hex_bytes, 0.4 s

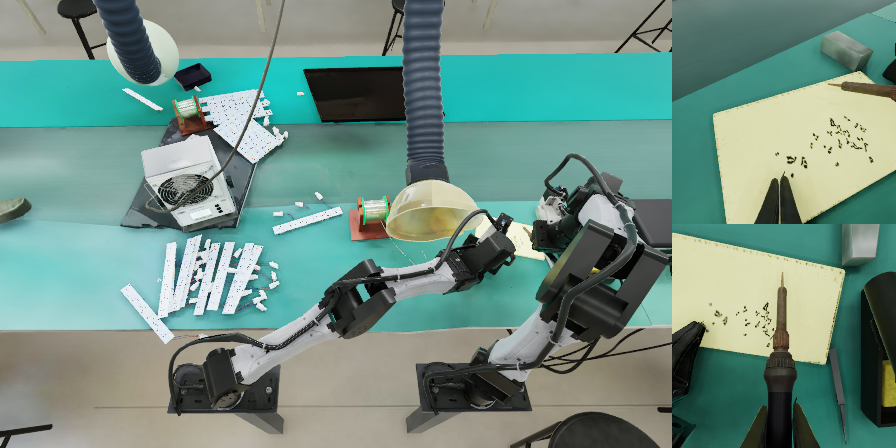R 476 761 449, 2 96 27, 100 1 -9, 15. L 392 826 503, 55 45 70, 79 0 -61, 0. Camera 842, -1 83 56, 100 1 0

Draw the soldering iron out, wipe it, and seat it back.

7317BD8F886B8707DDFFF8078027FE800800800FFF
